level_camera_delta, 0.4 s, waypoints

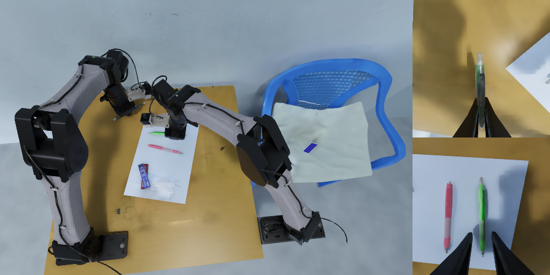R -90 706 290, -25 97 0, 6 2 100, 35. L -262 702 367, 0 100 -1, 57 -1 -82, 9. Camera 729, 4 93 36, 100 -5 0

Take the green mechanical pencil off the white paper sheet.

R500510502501500501499 L500511500500499500491
